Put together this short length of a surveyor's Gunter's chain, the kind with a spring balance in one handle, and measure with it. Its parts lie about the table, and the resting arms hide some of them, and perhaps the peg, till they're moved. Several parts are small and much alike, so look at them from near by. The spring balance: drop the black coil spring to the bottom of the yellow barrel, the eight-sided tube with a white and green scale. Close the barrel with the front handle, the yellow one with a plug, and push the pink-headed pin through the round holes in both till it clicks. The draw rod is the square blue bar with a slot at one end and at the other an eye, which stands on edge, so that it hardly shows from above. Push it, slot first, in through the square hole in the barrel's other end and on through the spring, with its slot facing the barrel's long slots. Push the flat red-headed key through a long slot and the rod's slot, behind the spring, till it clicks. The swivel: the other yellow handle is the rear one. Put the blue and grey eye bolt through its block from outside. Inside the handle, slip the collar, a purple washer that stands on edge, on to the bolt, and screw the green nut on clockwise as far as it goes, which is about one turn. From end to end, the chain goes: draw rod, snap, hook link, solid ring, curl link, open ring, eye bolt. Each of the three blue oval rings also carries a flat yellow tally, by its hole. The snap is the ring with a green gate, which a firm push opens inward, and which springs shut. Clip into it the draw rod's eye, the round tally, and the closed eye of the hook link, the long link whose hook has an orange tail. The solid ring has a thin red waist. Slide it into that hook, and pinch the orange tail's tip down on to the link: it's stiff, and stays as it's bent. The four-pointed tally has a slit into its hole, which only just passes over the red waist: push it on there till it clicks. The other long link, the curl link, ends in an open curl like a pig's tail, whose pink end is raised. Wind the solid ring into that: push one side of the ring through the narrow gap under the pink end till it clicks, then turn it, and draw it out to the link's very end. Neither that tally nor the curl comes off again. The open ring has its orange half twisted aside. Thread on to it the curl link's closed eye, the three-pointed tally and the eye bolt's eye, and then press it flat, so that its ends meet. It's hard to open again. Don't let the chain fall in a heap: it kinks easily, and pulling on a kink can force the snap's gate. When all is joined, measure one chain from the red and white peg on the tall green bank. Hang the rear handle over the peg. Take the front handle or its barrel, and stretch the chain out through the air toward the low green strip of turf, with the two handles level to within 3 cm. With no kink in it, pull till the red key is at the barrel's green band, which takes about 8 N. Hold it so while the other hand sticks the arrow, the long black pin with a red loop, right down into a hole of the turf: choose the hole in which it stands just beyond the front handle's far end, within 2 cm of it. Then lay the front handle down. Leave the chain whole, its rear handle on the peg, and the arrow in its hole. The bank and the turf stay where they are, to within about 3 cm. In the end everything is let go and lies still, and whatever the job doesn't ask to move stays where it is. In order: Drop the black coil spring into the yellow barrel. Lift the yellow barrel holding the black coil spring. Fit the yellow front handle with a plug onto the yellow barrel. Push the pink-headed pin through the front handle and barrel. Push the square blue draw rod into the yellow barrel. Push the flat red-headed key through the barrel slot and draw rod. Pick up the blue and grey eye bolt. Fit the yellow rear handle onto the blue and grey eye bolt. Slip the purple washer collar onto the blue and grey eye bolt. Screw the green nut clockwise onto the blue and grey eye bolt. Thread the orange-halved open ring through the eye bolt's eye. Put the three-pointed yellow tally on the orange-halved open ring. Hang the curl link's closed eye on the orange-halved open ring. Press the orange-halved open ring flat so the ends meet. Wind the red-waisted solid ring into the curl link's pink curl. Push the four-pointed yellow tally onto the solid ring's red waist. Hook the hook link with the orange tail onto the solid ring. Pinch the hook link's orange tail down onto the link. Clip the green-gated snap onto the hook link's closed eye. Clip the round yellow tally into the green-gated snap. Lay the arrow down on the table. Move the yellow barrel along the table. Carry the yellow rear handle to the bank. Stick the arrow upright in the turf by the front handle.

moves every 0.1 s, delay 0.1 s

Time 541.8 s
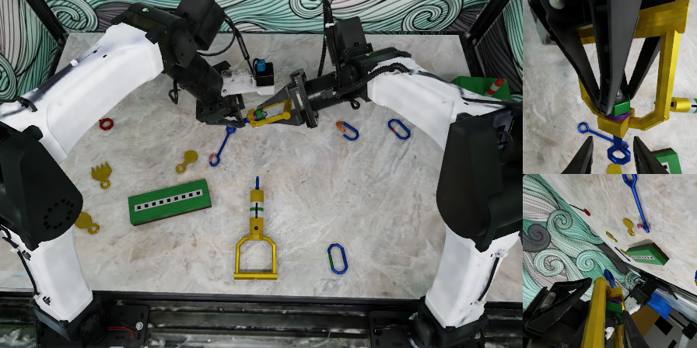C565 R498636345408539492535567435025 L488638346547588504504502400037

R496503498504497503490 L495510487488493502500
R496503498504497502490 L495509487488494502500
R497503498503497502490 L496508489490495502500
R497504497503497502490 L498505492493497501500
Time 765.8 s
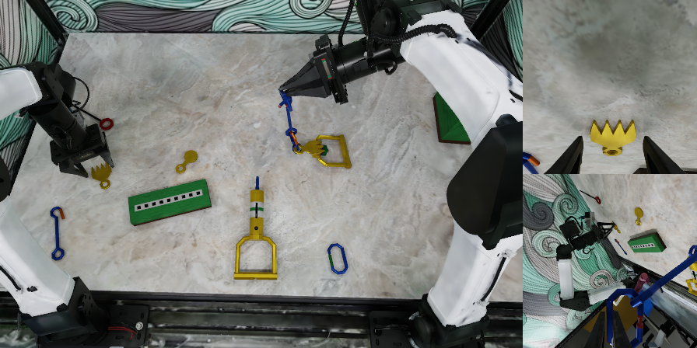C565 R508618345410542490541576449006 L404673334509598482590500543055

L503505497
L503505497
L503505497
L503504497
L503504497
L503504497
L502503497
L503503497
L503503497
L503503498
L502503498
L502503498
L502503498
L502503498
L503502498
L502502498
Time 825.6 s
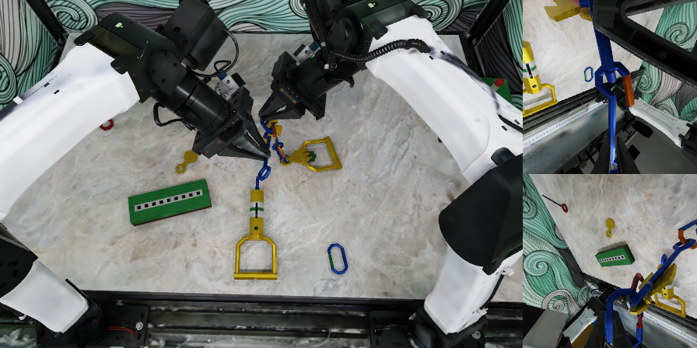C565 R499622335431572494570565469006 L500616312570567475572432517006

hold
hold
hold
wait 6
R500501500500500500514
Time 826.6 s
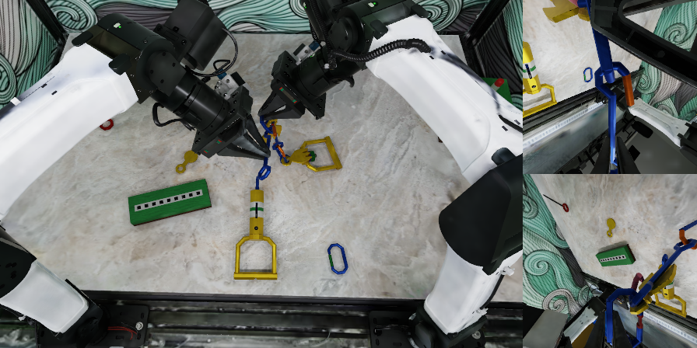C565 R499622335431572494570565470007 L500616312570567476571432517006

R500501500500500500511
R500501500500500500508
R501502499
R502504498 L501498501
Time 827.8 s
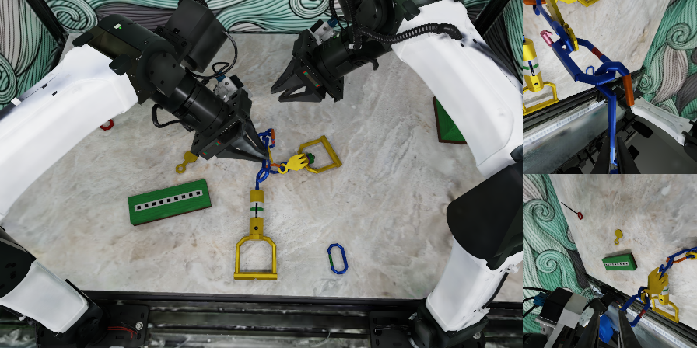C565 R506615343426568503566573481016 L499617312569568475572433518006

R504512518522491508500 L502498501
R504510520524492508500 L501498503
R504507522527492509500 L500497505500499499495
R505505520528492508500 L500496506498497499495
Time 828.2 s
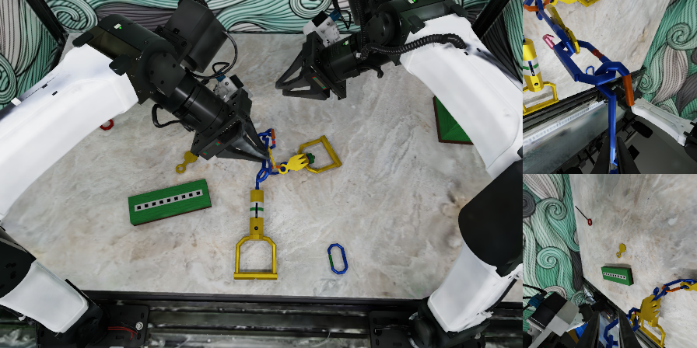C565 R508619348421560510561579502016 L499617312569568475572433518006

R505503519528492508500 L501495507495496498495
R504501518529492508500 L501493510492494498495
R504501515529492508500 L501491512490493497495
R504501512529493507500 L503491514487492496495
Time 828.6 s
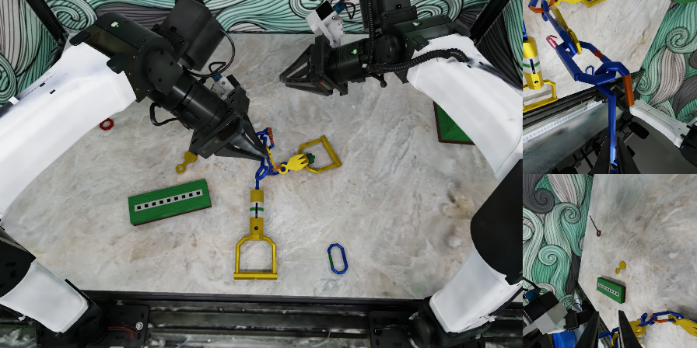C565 R509621353416550519554580528016 L498615313570567476571434524006

R504499510529493507500 L504494515484491496495
R503497508529494506500 L504496517481490496495
R503497506530494506500 L504495518479489496495
R503497504530494505500 L503493519478488495495
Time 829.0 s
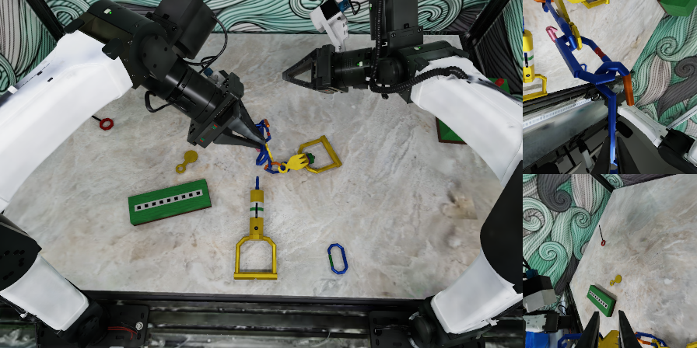C565 R510621356412540525547572551016 L498613317574562475567437539006

R504497502530494505500 L503492519478488495495
R504496500530495505500 L503492520477488495495
R504496497530496505500 L503492521476487494495
R503494494530496504500 L502493521476487494495
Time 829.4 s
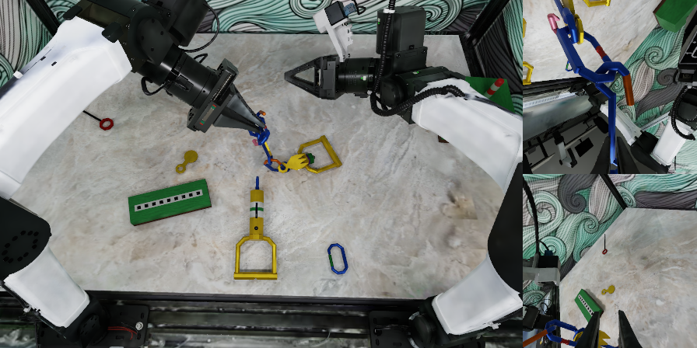C565 R511621356409528529541557571016 L498611323579556474559444558006

R503493493531496504500 L501494521476487494495
R502492490531496504500 L502493523477488494495
R501494487531496504500 L503493525478488494495
R501494484530497503500 L503494524479489494495
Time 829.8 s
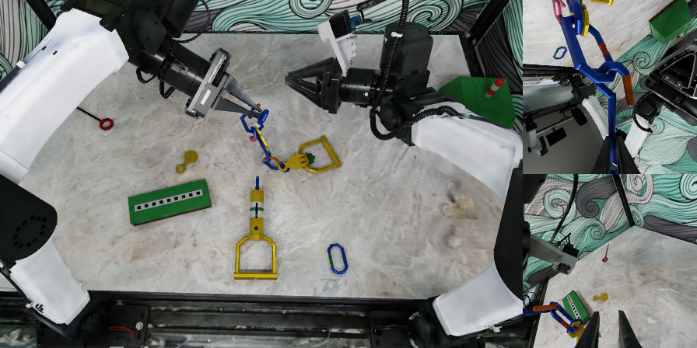C565 R511620353406517531535536587016 L497609329583549475549456575006

R501494483531498503500 L502495523479489494495
R501493480531498503500 L501496521481490494495
R501493479531499503500 L501496521482491494495
R501493476530499503500 L502496519485493494495
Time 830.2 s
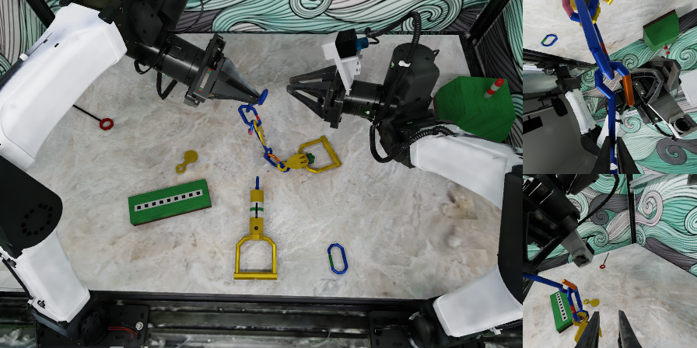C565 R512619348405505531531507595016 L496608334587544478538469587006

R500493474530499503500 L502497517486494494495
R499494480522500502500 L503498513490496495495
R494495484518500502500 L503499511492497495495
R491496488514501502500 L503500509493499496495
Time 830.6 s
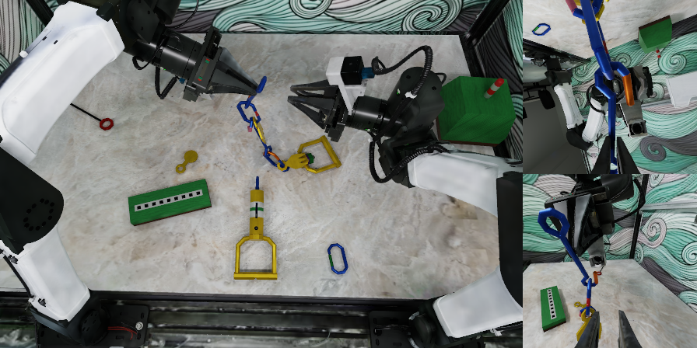C565 R511616343404497529529487595016 L496607336589541479533474591006

R489500488511501501500 L502501509494499496495
R493505492506502500500 L502502508494499496495
R495508498501504500500 L502502507495500496495
R495510502498505500500 L502502506495500496495
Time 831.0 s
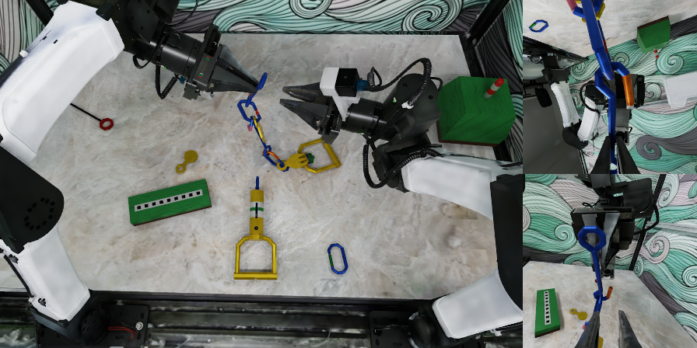C565 R507613339403493525526475593016 L497606337589540480532475592006

R493511504496504500500 L502503506496500497495
R492511505496504500500 L502503506496500497495
R492511507495504500500 L502503506496500497495
R494511508495505500500 L501503506496501497495
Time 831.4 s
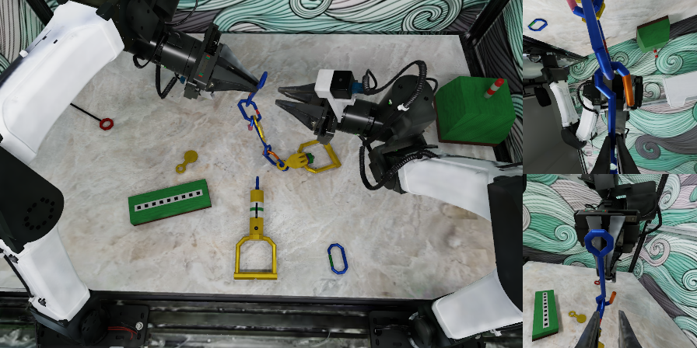C565 R505613339403492525526474593016 L497606337589540480532476592006

R496512508495505500500 L501503506496501497495
R498513508495505499500 L501503505496501497495
R499514508495504499500 L502503505496501497495
R499514507495504499500 L502503505496501497495
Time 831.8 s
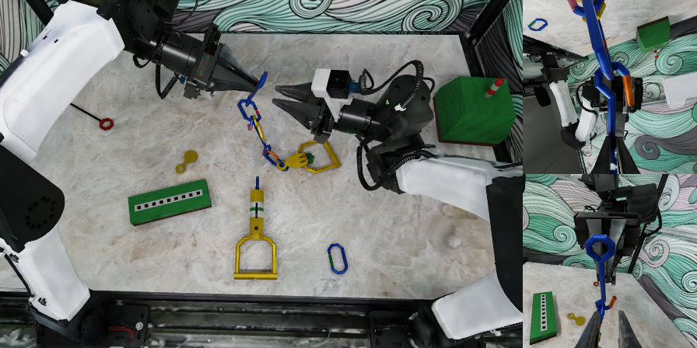C565 R505612339404492525527473592016 L497607337589540480532476592006

R499514507494504499500 L502502505496501497495
R499514507494504499500 L502502505496501497495
R499514507494504499500 L502502505497501497495
R499514507494504499500 L502503505497501497495
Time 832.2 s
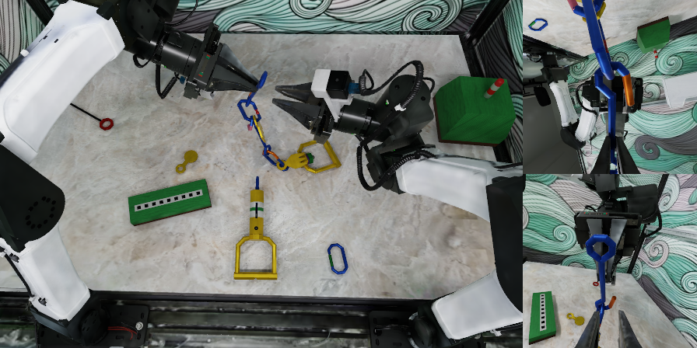C565 R505612339404491525527472592016 L497606337589540479532477592006

R499514507494504500500 L502503505497501497495
R499514507493504500500 L502503505497501497495
R499514507493504500500 L502503505497501497495
R499514507494504499500 L502503505497501497495
R499514507494503499500 L501502505497500497495
R499514507494504499500 L500500503498500498495
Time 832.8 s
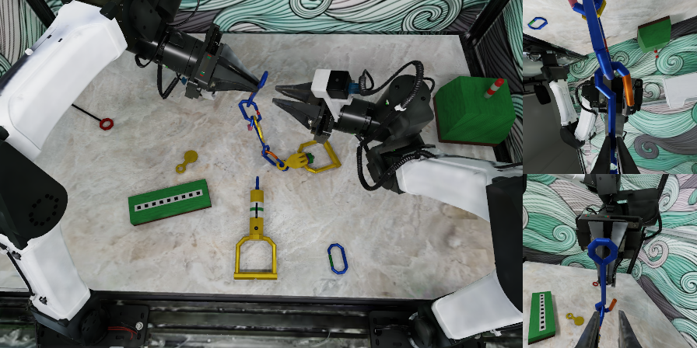C565 R505612339404491526527472592016 L497608338590539478532478592006

R499514507493503499500 L500498501
R499514507493503499500 L501498500
R499514507493503499500
R499515507493503499500
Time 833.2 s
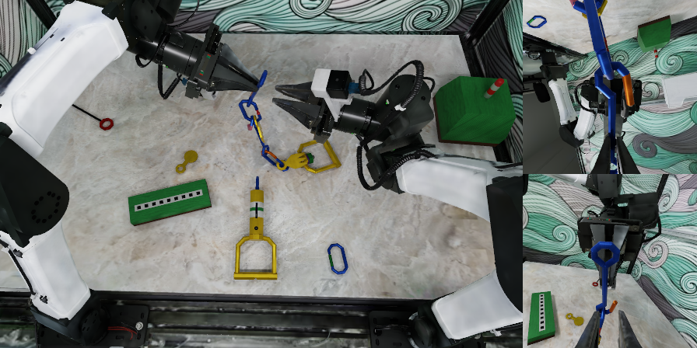C565 R505612339404491526527472592016 L497608338590538478532478592006

R499515507493503499500
R499514506494503499500
R499512505494503500500
R499512505495503500500
R499512505495503500500
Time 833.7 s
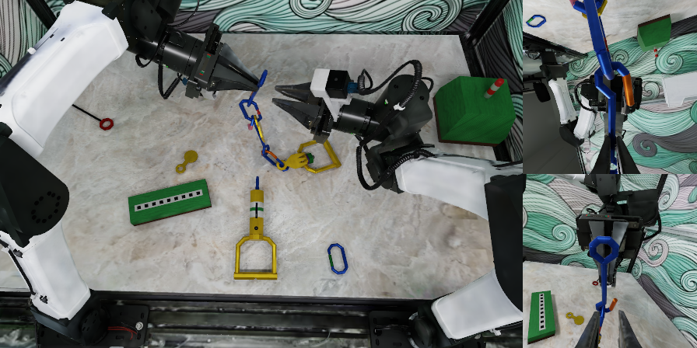C565 R504613340404492526527473592016 L497607339590537478531478592006

R499511505495503500500
R499510504495503500500
R499510504495503500500
R499510503495503500500
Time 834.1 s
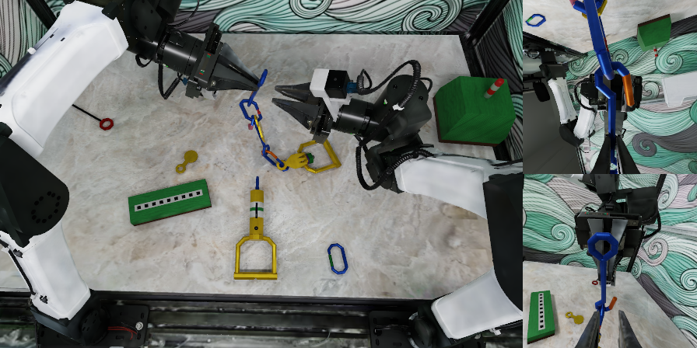C565 R504613340404492527528473592016 L497607339590537478531478592006

R495511504494503499523
R490512505493502499523
R487513507493502499512
R486513509493503499500
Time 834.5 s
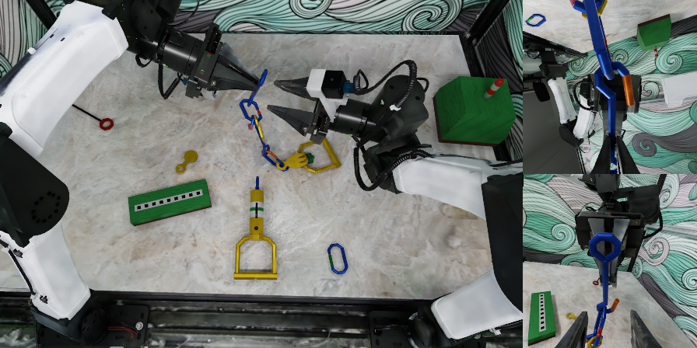C565 R502613340404492526527474593038 L497607339590537478531478592006

R487513510493504498500
R488513509494504498500
R490511509494504499500
R491512509495503499500
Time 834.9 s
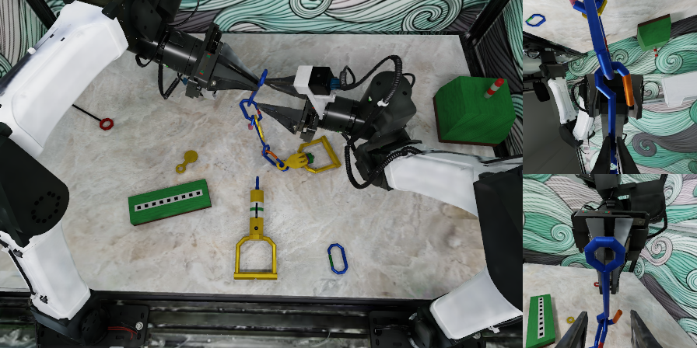C565 R498614341404493526527476593038 L497607339590537478531478592006

R491513509495503499500
R490512509495503499500
R492511507495503499500
R495511506495503499500
